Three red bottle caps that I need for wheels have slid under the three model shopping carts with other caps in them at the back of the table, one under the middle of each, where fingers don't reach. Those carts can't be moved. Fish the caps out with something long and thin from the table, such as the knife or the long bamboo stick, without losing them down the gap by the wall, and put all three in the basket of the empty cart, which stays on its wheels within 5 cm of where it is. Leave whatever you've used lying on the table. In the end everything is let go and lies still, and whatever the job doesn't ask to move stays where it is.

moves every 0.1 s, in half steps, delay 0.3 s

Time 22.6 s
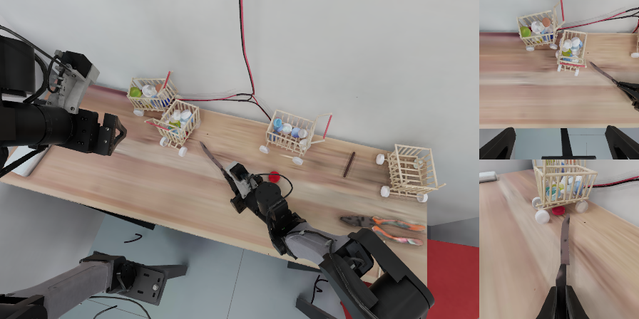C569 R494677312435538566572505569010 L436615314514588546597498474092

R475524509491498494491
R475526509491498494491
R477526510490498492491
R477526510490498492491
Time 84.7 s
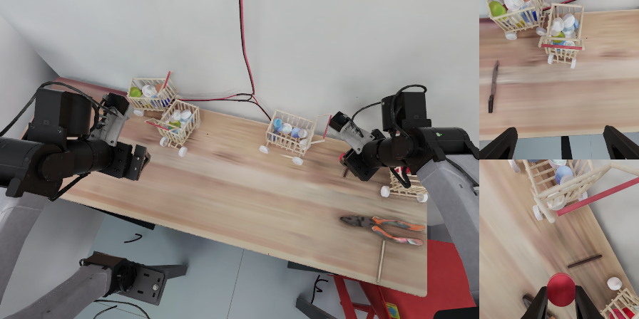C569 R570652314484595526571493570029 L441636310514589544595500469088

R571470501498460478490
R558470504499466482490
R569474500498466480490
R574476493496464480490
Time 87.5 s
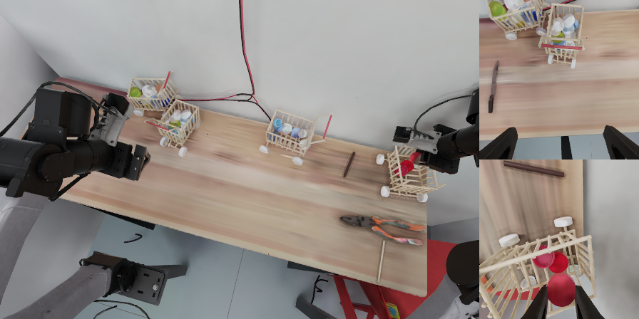C569 R617660317498599514537488592029 L441636310514589544595500469088

R496482489
R493484493
R492486499
R496486501
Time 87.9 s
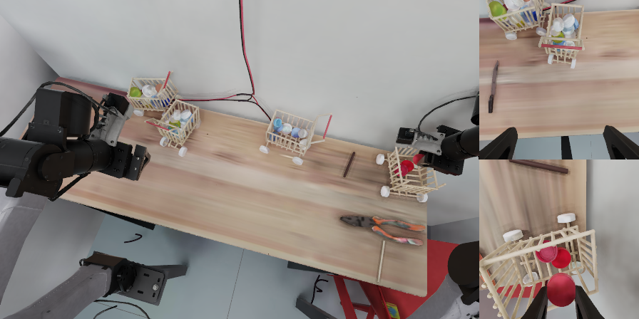C569 R618658316497599512536490593029 L441636310514589544595500469088

R498488502
R498488502
R500488502
R500490502
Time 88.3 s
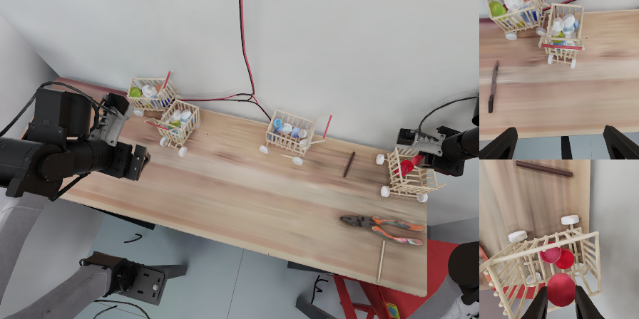C569 R617658315495599512535491593029 L441636310514589544595500469088

R500490502
R500490502
R500492502
hold
hold
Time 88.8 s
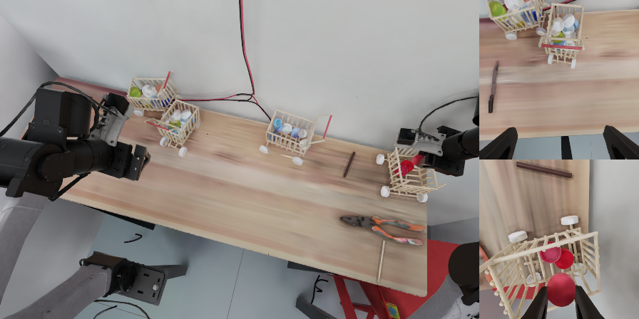C569 R617657315495599512535490593029 L441636310514589544595500469088

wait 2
R501514504
R501530506
R501544508
R502556510
R504560511502500500504
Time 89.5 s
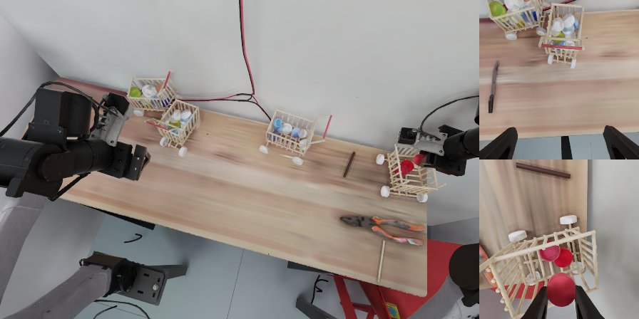C569 R617657315496599513535489593029 L441636310514589544595500469088

R505560515
R504548513
R504532513
R504524509502500500514
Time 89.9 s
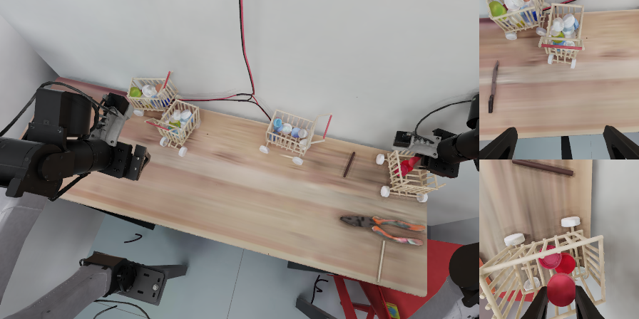C569 R617663315495599512535490593029 L441636310514589544595500469088

R501524504498500502512
R500526502498500502507
R500524500
R500522498
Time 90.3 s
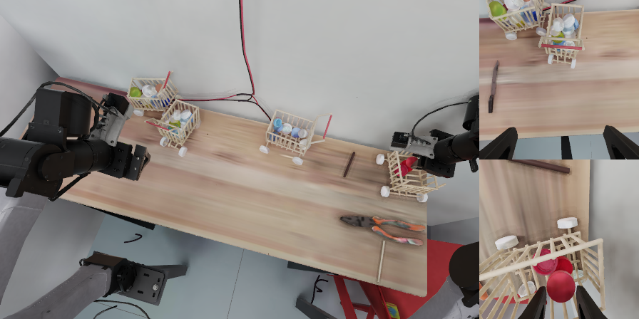C569 R618664317496599514535488593041 L441636310514589544595500469088

R500516500
R500512500
R500512498
R502474489498500500500
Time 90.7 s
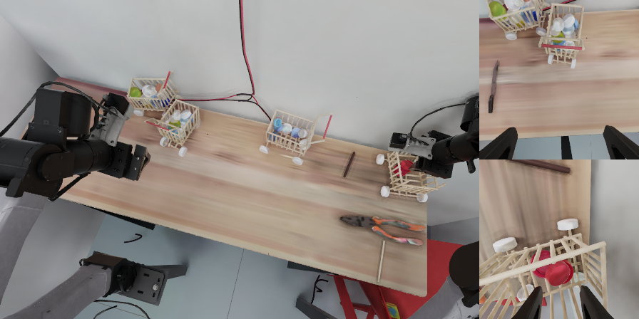C569 R618666317496599514535488593041 L441636310514589544595500469088

R503436483500500500500
R503398473506500499500
R502368465512500498500
R492356445520502500500
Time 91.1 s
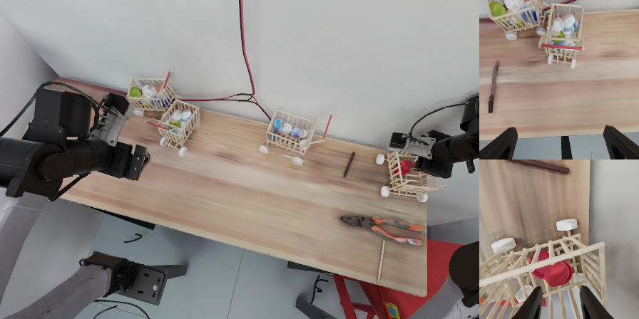C569 R618665317496599515536488593041 L441636310514589544595500469088

R486342435531504501500
R478366437528512509509
R472406448520520519509
R471448463509528529514
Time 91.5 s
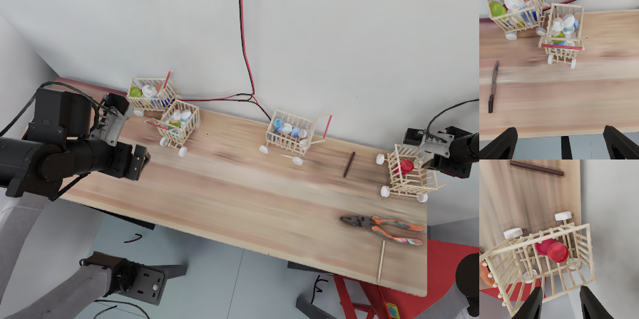C569 R619648312496597523538480590041 L441636310514589544595500469088

R467470465503534538509
R467466463501538540514
R467452461505540540509
R464444460506542542513
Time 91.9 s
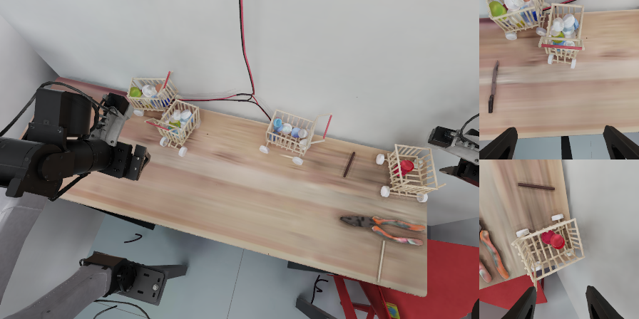C569 R617638307490594533548475584057 L441636310514589544595500469088

R462444460506542542509
R463446462506542542514
R463450462504542542509
R463448462506542544513
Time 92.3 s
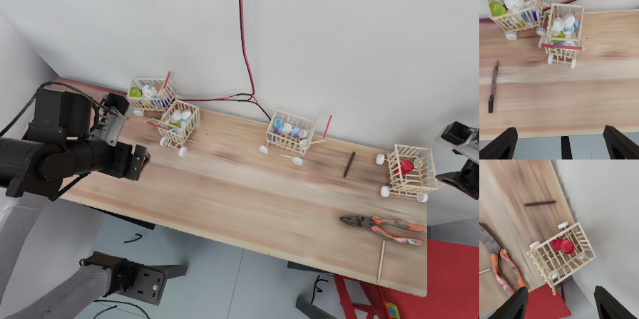C569 R616634304481590538566484573074 L441636310514589544595500469088

R463448464506542544509
R469456473506530531505
R477464486506518519500
R484472493504510511500
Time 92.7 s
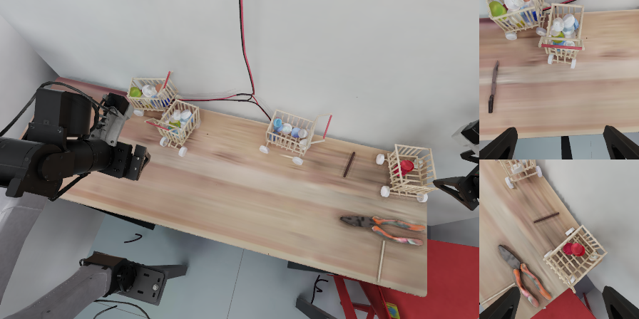C569 R613630299473586543580495560089 L441636310514589544595500469088

R489478494503508508500
R490478492503506506500
R490480492503504504500
R493480493
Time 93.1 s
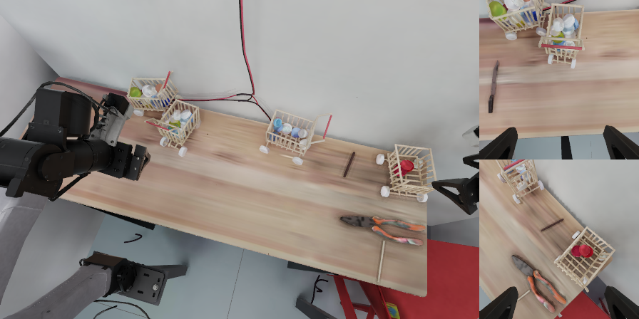C569 R611628298469583546585503553092 L441636310514589544595500469088

R495484495
R495490497
R497496496
hold
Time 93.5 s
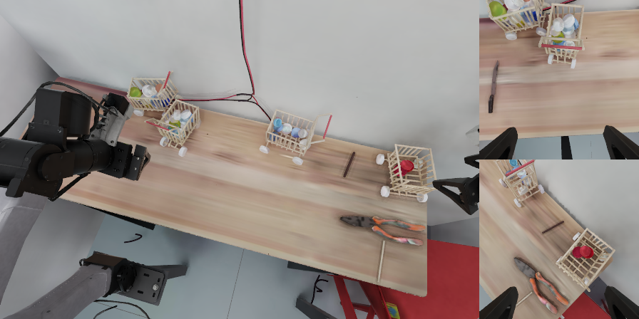C569 R611626297468582548586503552092 L441636310514589544595500469088

hold
hold
hold
hold
